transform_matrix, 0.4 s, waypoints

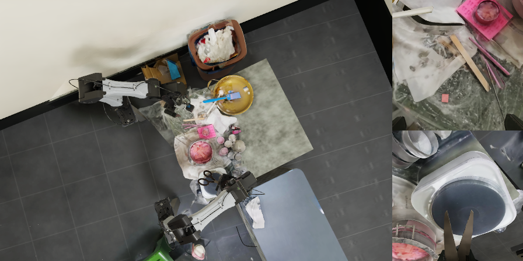R 304 -227 123, -16 12 -98, -65 -76 1, 17. L 278 173 87, 35 -41 -84, -77 -64 -1, 91. Camera 253 -49 1489, 3 7 -100, 92 -38 0
right matrix: 0.743 -0.650 -0.157 0.304 -0.640 -0.759 0.117 -0.227 -0.195 0.014 -0.981 0.123; gripper: 0.017
left matrix: 0.538 -0.766 0.352 0.278 -0.646 -0.643 -0.411 0.173 0.541 -0.007 -0.841 0.087; gripper: 0.091

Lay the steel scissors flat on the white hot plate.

right matrix: 0.797 -0.573 -0.190 0.306 -0.566 -0.819 0.096 -0.257 -0.211 0.031 -0.977 0.099; gripper: 0.000
left matrix: 0.505 -0.801 0.322 0.299 -0.690 -0.599 -0.407 0.190 0.518 -0.016 -0.855 0.071; gripper: 0.092
